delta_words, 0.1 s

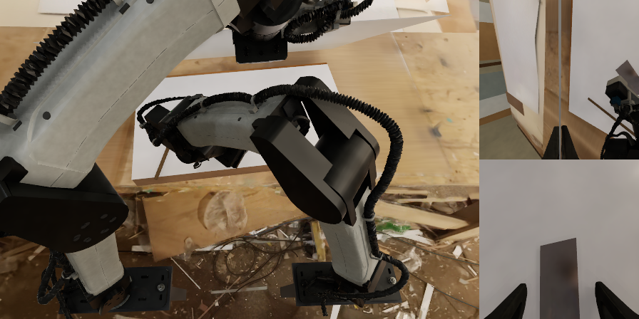R 2 563 344, 46 71 53, 77 -2 -64, 68. L 27 279 363, -1 73 68, 9 68 -73, 3. Camera 617, 2 89 46, 100 -2 0

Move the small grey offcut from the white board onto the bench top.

R left 1 down 7 away 2 tipnear 1 tipleft 2 close 4 L right 0 close 3
